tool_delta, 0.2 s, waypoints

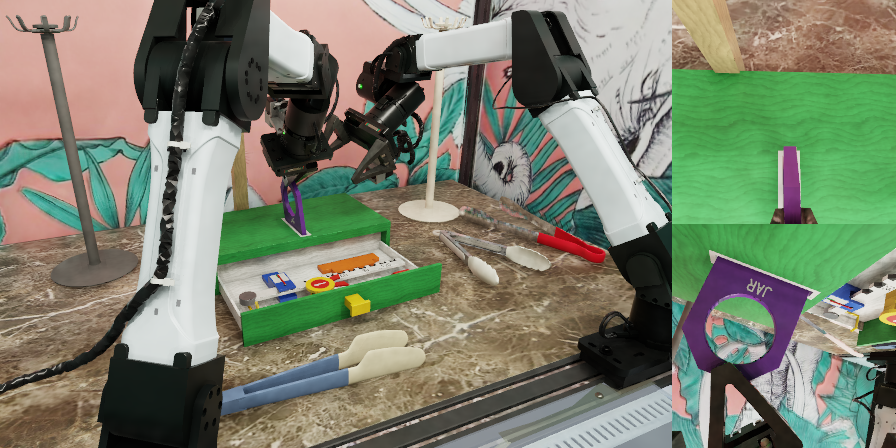R 6 229 814, -68 60 -42, 64 23 -73, 93. L -80 250 808, -23 78 58, 89 -7 45, 8. Camera 410, 0 38 92, 100 0 0

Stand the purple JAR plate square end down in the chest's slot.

R500500500500500500501 L499504505504501503492
